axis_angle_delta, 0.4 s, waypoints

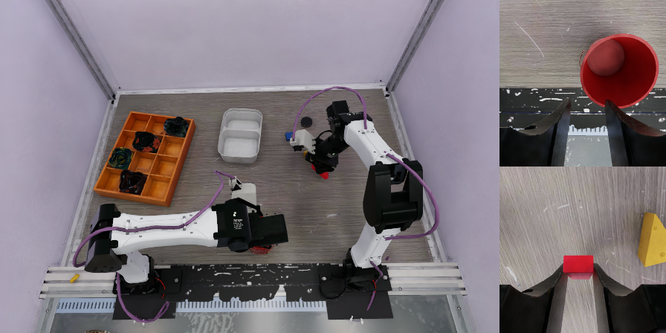R 332 -228 86, 4 44 -90, 99 -16 -3, 25. L 95 7 155, 50 -1 -87, 1 -100 1, 36. Camera -141 -35 952, 49 3 -87, -1 -100 -4

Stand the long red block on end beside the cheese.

right position: 1.0 0.4 2.2; rotation: 0.97 -0.25 0.00 24.8; gripper: 0.0
left position: 0.0 0.0 0.0; gripper: 3.6
